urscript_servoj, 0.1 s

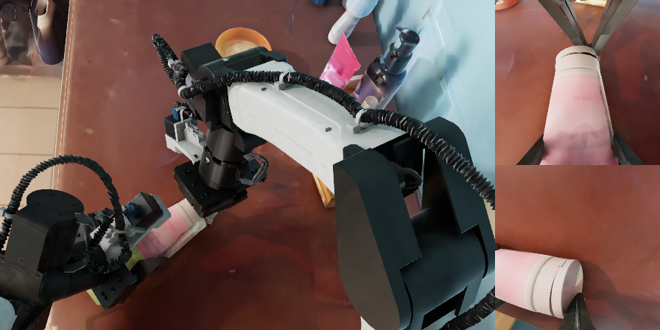R joints 25 114 83 -64 -8 -6, 301 -64 37, -15 8 -99, 50 -85 -14, 0. L joints -27 92 18 35 25 19, 261 19 16, 44 -69 -57, -85 -53 0, 54. Camera 7 6 699, 48 -17 -86, -8 -99 15
servoj([0.4374, 1.9967, 1.4400, -1.1191, -0.1373, -0.1047]) # right
rq_move(255) # right
servoj([-0.4674, 1.6052, 0.3064, 0.6169, 0.4351, 0.3288]) # left
rq_move(108) # left

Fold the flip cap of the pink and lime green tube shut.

servoj([0.4407, 2.0023, 1.4364, -1.1182, -0.1604, -0.1090]) # right
servoj([-0.4674, 1.6044, 0.3057, 0.6167, 0.4345, 0.3287]) # left
rq_move(136) # left
